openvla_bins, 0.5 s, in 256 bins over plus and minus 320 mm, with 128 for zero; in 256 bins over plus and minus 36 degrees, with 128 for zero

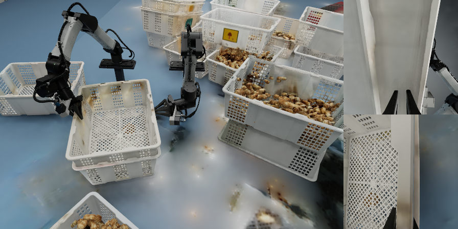R -415 15 1022, 39 88 27, -92 38 9, 13. L -77 -16 1057, -95 25 -20, -4 -71 -70, 12. Camera 911, 0 -73 -68

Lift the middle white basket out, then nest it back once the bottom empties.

130 124 125 128 128 128 0 128 128 128 129 129 127 98
